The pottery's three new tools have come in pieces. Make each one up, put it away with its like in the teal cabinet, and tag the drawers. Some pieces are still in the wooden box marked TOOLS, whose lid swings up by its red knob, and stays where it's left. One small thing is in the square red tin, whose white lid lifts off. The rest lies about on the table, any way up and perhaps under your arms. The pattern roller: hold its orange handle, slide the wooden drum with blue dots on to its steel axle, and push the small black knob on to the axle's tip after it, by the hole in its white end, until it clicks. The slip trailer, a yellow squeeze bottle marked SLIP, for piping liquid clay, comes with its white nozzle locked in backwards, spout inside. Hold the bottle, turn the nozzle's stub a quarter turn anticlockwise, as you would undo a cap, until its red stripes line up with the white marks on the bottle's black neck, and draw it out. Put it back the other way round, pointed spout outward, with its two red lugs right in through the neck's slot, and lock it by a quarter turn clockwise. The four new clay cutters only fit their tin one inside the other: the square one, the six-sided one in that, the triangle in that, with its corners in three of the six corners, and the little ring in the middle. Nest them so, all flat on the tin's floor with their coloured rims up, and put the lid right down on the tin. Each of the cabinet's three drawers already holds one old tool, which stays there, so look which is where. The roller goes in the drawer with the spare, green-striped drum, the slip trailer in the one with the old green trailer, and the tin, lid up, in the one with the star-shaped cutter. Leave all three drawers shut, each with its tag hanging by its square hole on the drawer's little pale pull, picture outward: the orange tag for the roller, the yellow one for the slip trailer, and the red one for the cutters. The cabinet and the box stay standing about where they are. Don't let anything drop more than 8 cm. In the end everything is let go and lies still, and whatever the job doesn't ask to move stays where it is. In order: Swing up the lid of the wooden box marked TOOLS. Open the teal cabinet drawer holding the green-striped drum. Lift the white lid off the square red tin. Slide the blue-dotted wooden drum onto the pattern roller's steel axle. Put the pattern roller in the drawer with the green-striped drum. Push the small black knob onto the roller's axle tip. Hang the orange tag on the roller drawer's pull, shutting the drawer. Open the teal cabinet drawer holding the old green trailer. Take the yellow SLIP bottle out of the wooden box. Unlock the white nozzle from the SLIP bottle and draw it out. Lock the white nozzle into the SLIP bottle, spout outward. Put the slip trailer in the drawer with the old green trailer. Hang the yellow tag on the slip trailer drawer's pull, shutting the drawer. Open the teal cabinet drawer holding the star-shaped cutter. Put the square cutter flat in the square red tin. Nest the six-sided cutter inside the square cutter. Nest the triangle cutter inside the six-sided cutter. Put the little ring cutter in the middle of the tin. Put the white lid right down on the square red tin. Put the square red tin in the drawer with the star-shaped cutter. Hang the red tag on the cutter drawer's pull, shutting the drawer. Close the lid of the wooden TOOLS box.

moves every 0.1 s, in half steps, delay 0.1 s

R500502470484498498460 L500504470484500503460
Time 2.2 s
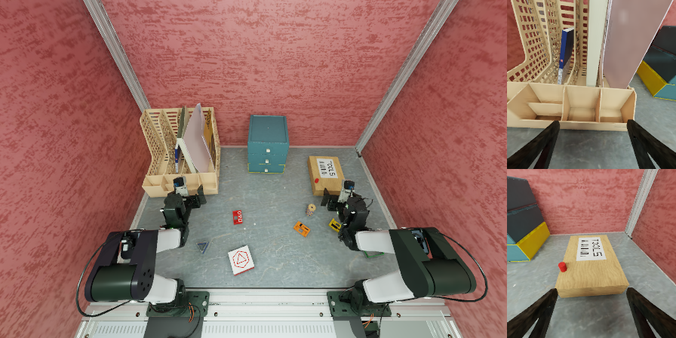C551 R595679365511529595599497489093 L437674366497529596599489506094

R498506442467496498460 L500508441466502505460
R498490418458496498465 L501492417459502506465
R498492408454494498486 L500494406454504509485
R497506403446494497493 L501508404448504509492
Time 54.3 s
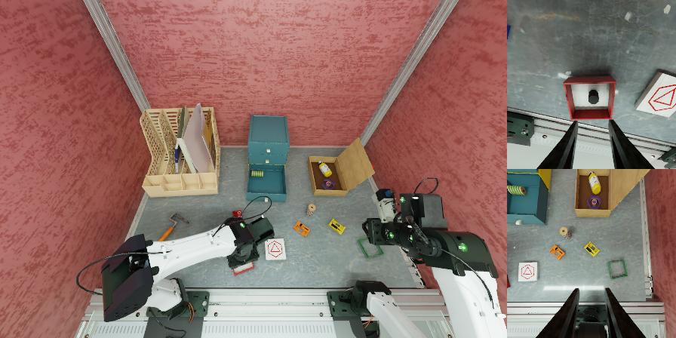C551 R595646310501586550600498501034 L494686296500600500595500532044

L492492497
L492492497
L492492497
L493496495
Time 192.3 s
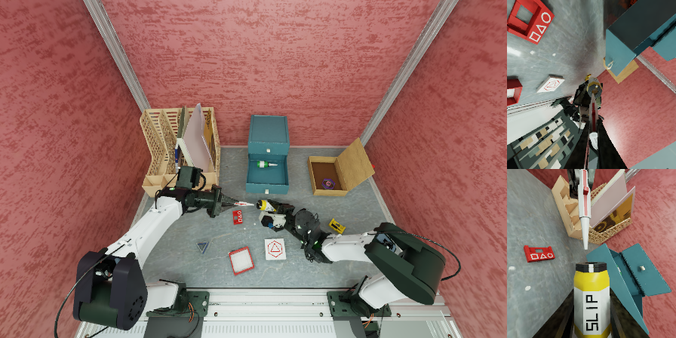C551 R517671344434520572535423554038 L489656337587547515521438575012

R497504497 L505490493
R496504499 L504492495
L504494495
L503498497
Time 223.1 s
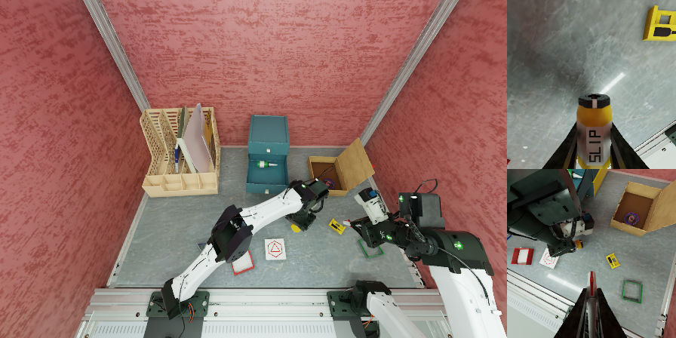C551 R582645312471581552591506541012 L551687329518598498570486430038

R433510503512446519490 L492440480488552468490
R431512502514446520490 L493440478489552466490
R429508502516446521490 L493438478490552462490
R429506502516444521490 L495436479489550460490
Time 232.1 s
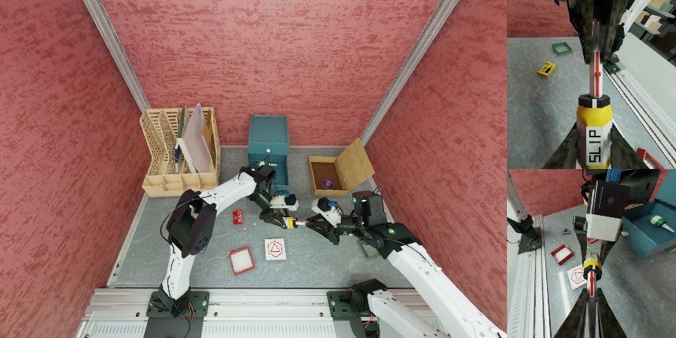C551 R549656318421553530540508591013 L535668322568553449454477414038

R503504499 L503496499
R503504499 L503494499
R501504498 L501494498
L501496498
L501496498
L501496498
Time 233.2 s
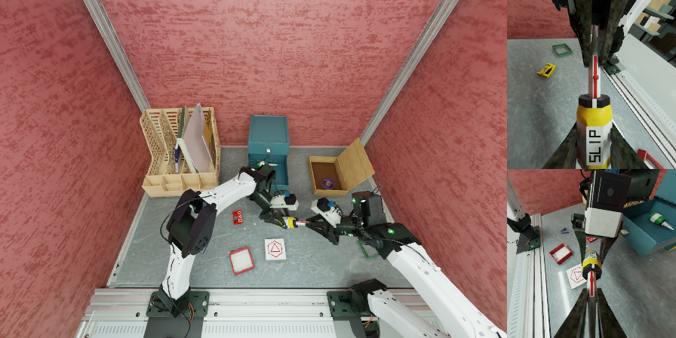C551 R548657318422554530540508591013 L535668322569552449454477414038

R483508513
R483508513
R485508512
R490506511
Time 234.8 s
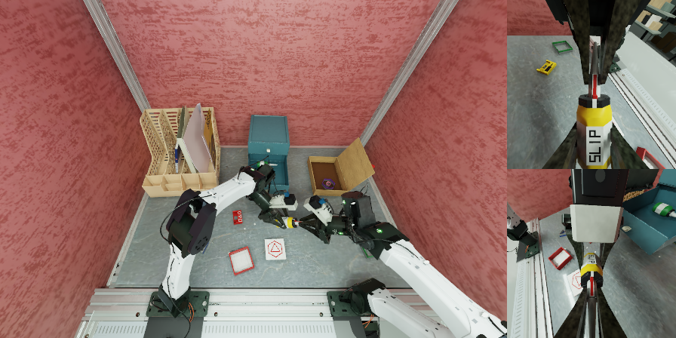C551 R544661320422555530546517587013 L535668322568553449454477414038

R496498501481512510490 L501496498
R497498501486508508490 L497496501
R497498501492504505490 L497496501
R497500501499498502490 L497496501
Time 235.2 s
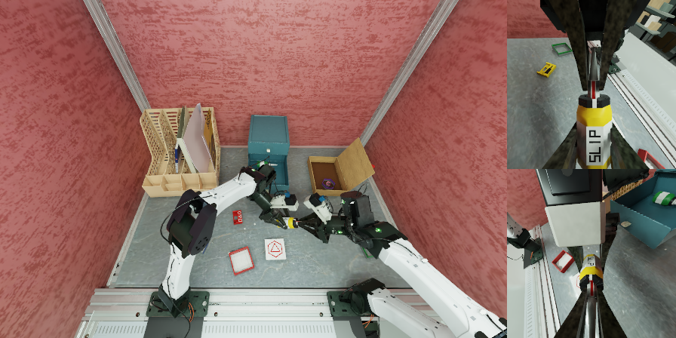C551 R544662320422555529550526583012 L535668322568552449454477414038

R497498501506496500490 L500496500
R497498501509492499490
R497498501511490498490 L499496502
R497498501516488497490
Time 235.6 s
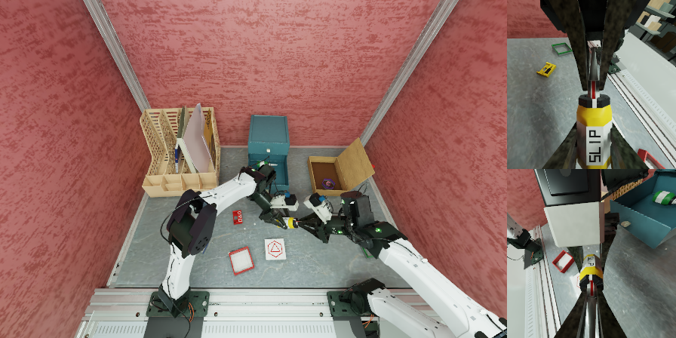C551 R544661320422555529549526583012 L535668321568552449454477414038

R497498501517488495490
R497498501514490497490
R497500501510492497490
R497500501507494498490
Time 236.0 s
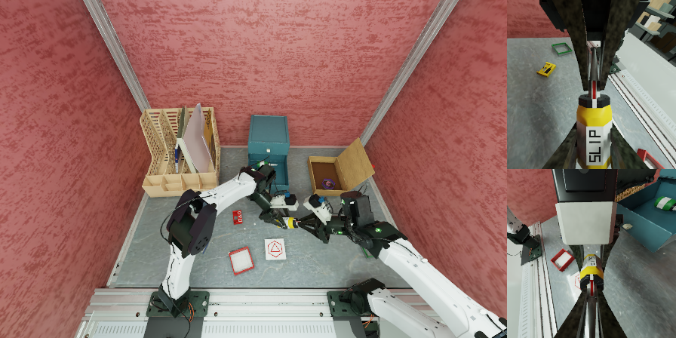C551 R543661320422555529547521586012 L535668321568552449454477414038

R499500502506496500490
R499500502504496499490
hold
hold
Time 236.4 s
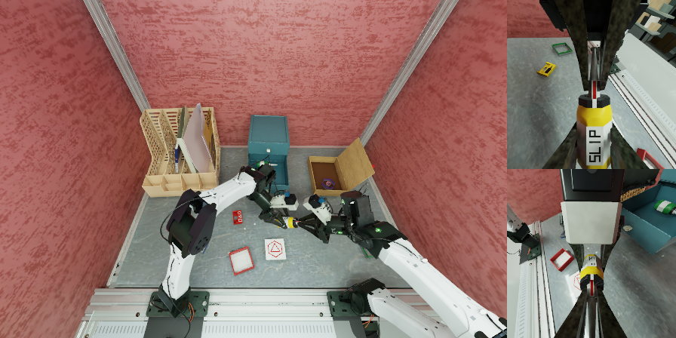C551 R543661320421555529545519587012 L535668322568552449454477414038

hold
R497500501
R495502502
R495502502
R496500501
R496500501478516509490
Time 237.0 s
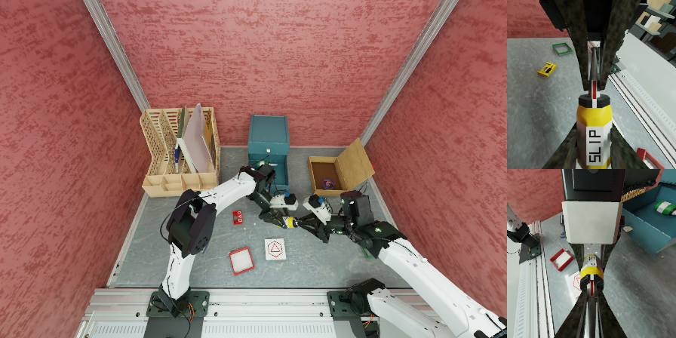C551 R543661320421554529545519587012 L535668322568552449454477414038

R496500499451534518490
R496502501426550526490
R496502499414558530490
R496504499407562534490
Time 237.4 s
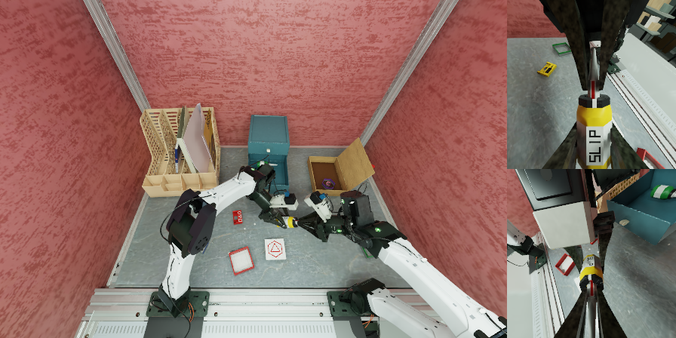C551 R543661320421554529554538575012 L535668322568552449454477414038

R496502499405564533490
R496504499400566536490
R496504499400566536490
R496504499400566536490
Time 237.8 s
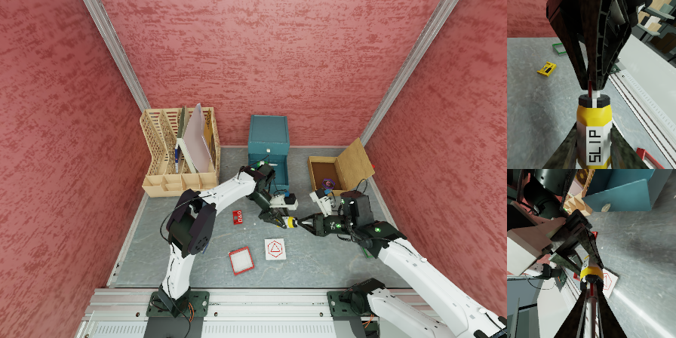C551 R543661319422555529562571534012 L535668322568552449454477414038

R496502499400566536490
R496502499400566536490
R496502499400566536490
R496500499425550526490
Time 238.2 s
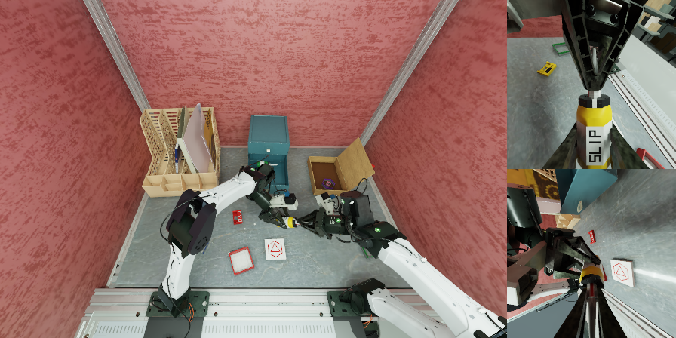C551 R542661319422555528552583481012 L535668322568552449454477414038

R496500499451532516490
R496500499473518509490
R496500499485510507490
R501498496488506504490
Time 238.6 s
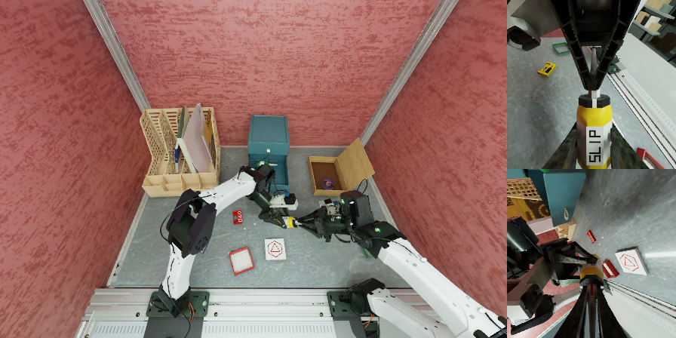C551 R542661319422556528541580456012 L535668322568552449454477414038

R505496493488506504490
R505496493489504502490
R509494493489506502490
R513490494490506503490
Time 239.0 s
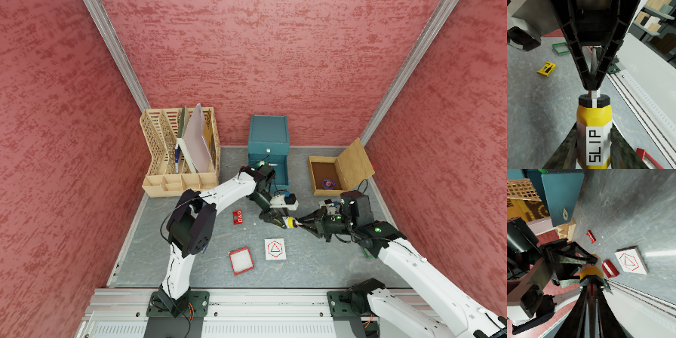C551 R542661319422556528540579455012 L535668322568552449454476414038

R513490494490506503490
R508490495492504504490
R506492496492504504490 L496500505
R506492496493504502490 L496500505
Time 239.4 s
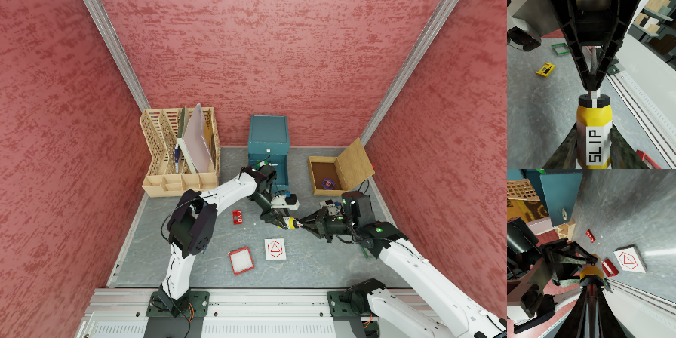C551 R543661318422556527540579454012 L535668321568552448454475415038

R504492495493504502490 L496500505
R504492495493504502490 L496500505
R504492495493504502490 L496502505
R503494497493504502490 L494502504
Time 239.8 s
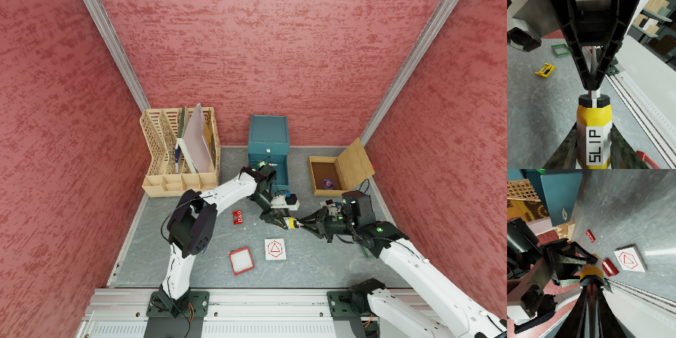C551 R543660318422556527540579454012 L536667321569551448454475415038

R503496497495504502490 L494504504
R503498499495502502490 L494506504
L494506504506502502490
L495506502506502502490
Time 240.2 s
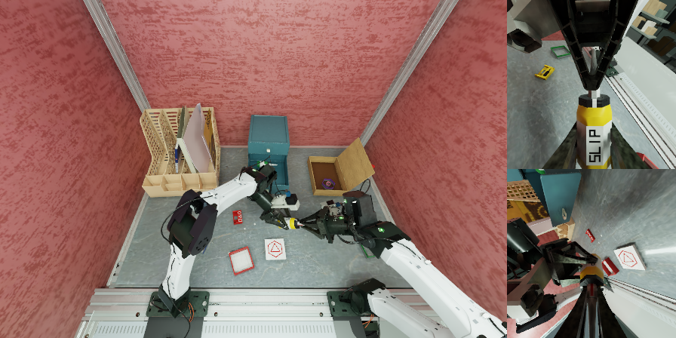C551 R544660317422556527540578452012 L536667320569550447453475415038

L494506504506502502490
L494506504
R494504504 L494506504
R489508507 L494508504
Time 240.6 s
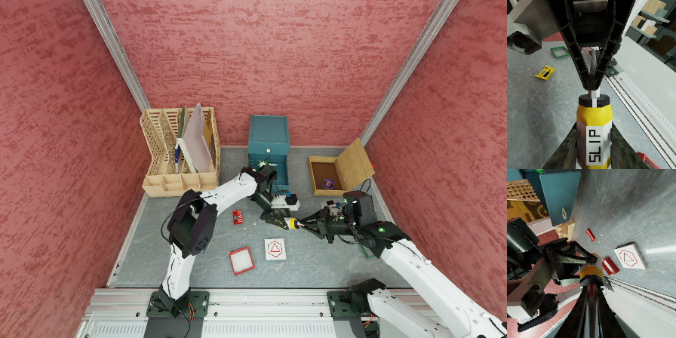C551 R544660317421556527539578452012 L536667320569550447452476415038

R489508507500502500523 L494508504
R491506507500502500523 L497508503
R495506509505502498518 L497508501500498506490
R497500509514496497500 L492512493488494515490
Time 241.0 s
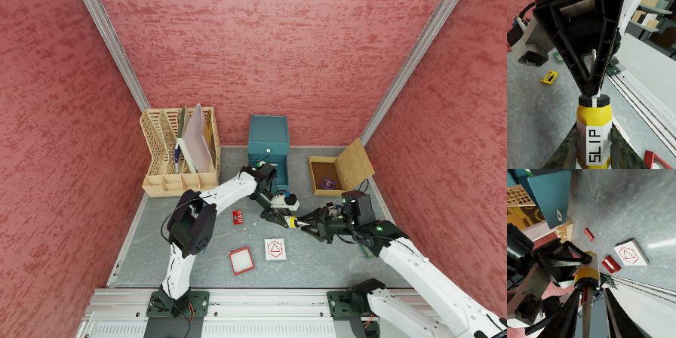C551 R543660317421556525536575444033 L537666322570550449449486415038

R497500509518494496500 L489514490485492518490
R497500509521494495500 L489514490485492518490
R515490493517490494500 L491514490488494515490
R531482479515486495500 L490514492491496514490
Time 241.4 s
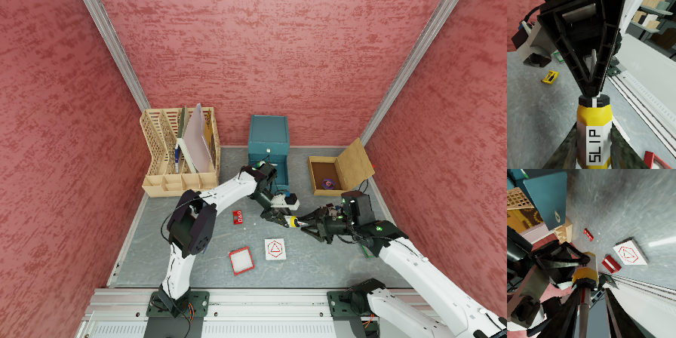C551 R543661317421557525536574443033 L537666322570550449450483415038

R540474466508486496500 L492512493494496511490
R529476466503486497500 L495510496495498507490
R537462475506492500500 L497508497
R551444489510498502500
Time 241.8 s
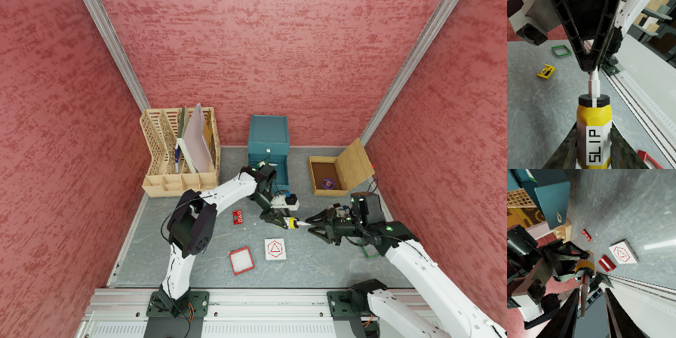C551 R549659315422558525539575446034 L536667321569551448453477415038

R540446495512498502500
R517460489510492502500
R495484479506486502500
R493488485504490501500
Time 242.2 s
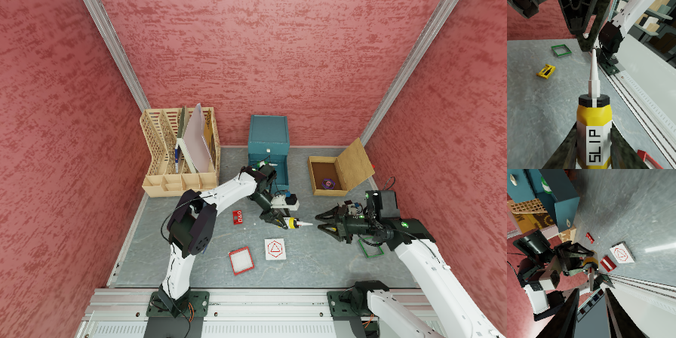C551 R556654316423557529537576447034 L536667321568552448453477415038

R495486492506492502500
R496486494506494502500
R495484496506494502500
R496488499506496502500
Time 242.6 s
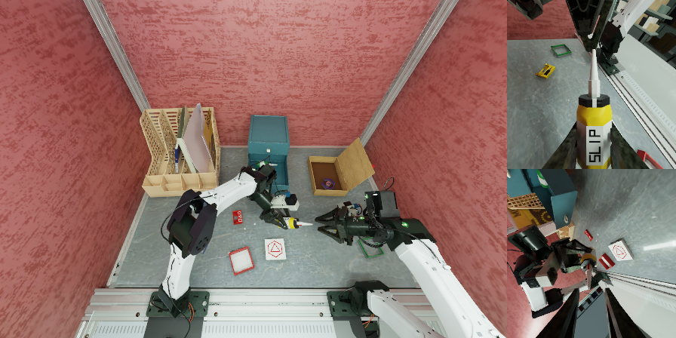C551 R555654314422557527538576448034 L535667321568552448453477415038

R498492499
hold
hold
hold
